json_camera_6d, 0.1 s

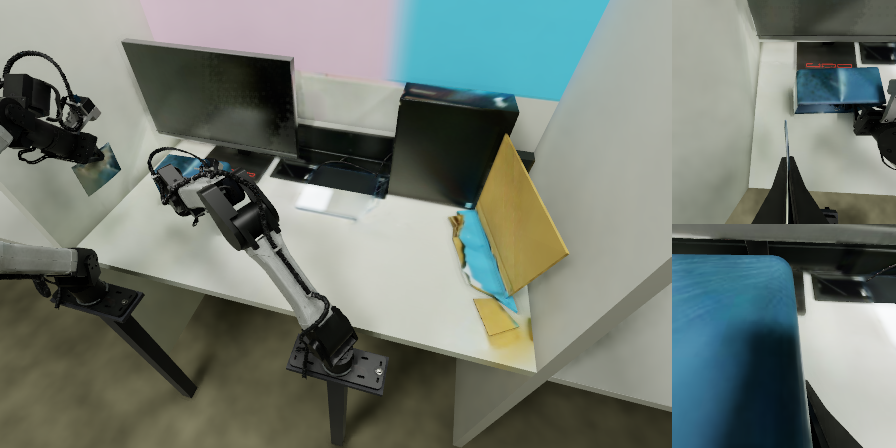R -333 -78 1036, 20 -17 96, 97 15 -17, 32. L -581 -166 858, 13 10 99, 97 19 -15, 2. Camera 767, 0 -67 -74
{"right": {"position": [-0.333, -0.078, 1.036], "rotation": [0.113, -0.974, -0.196, 0.973, 0.148, -0.175], "gripper": 0.032}, "left": {"position": [-0.581, -0.166, 0.858], "rotation": [0.199, -0.977, 0.077, 0.971, 0.186, -0.148], "gripper": 0.002}}

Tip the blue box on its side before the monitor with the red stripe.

{"right": {"position": [-0.327, -0.079, 1.027], "rotation": [0.170, -0.985, -0.041, 0.968, 0.175, -0.182], "gripper": 0.034}, "left": {"position": [-0.575, -0.158, 0.863], "rotation": [0.210, -0.971, 0.112, 0.965, 0.187, -0.185], "gripper": 0.000}}
